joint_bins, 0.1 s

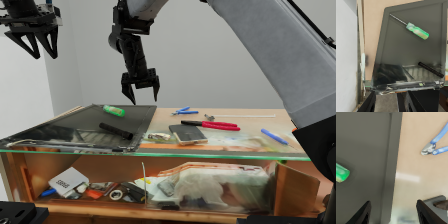R joints 42 131 114 -58 19 30, 417 65 89, 40 -8 -91, 13 -98 14, 67. L joints 16 80 81 -67 6 14, 311 299 229, 41 0 -91, 0 -100 0, 45. Camera -140 -53 205, 96 7 -27, 7 -100 -1

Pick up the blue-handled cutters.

125 135 135 128 139 146 184 128 128 128 128 128 128 124
